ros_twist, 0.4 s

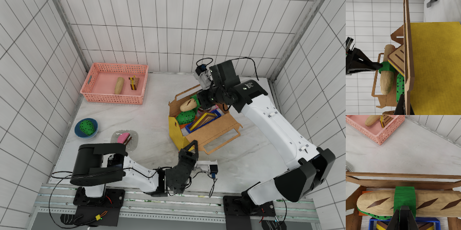R 338 -86 279, 54 39 -75, 58 -81 0, 10. L 187 -72 181, 94 -35 -2, -3 -2 -100, 2. Camera -145 0 856, 56 3 -83, 5 -100 1

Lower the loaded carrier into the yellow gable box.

right_twist: {linear: {x: 0.001, y: 0.000, z: -0.055}, angular: {x: 0.01, y: 0.00, z: -0.02}}
right_gripper: {position: 0.000}
left_twist: {linear: {x: 0.001, y: 0.001, z: -0.001}, angular: {x: 0.00, y: 0.00, z: 0.01}}
left_gripper: {position: 0.000}
